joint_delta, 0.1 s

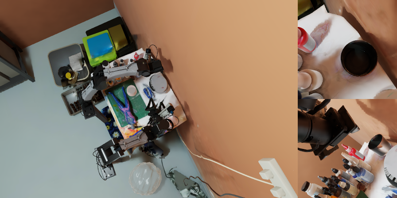R joints 7 105 65 22 -65 32, 432 -7 224, 30 94 -13, 60 -29 -74, 92. L joints -6 125 119 -71 -37 -66, 477 263 174, 24 58 -78, 91 -42 -3, 85. Camera 272 -289 1450, 10 25 -96, 93 -36 0

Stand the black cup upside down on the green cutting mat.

R500500500500500500501 L497545506538461468501
